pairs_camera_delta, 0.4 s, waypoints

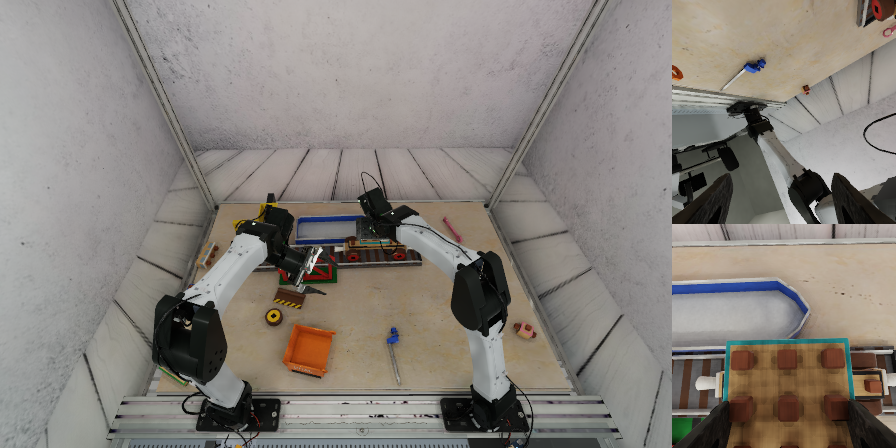R 122 18 948, -2 6 100, 100 -3 2, 77. L -18 139 751, 83 46 32, 40 -89 23, 72. Camera 880, -1 -66 -75

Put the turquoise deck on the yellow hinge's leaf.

R: position x=+0 y=-2 z=+2 grip=+15 | L: position x=+0 y=+0 z=+0 rotation rx=+0.1 ry=+0.0 rz=+0.0 grip=+1
